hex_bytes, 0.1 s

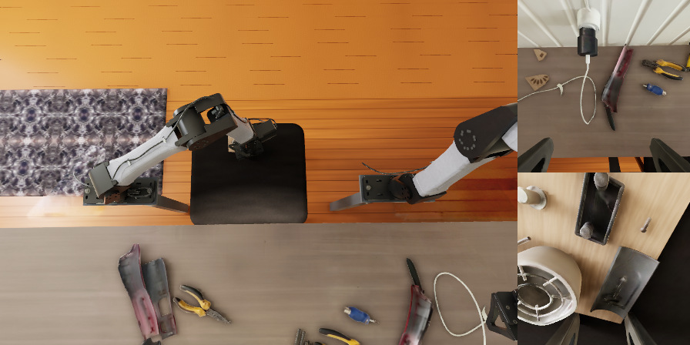R -38 1117 292, 1 100 -1, 96 -1 28, 43. L 446 536 -160, 0 88 -48, -100 0 1, 92. Camera 841, 0 98 19, 100 0 0

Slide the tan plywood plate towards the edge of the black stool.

83E7EA7F97FB80B8058A3800800800800800800000
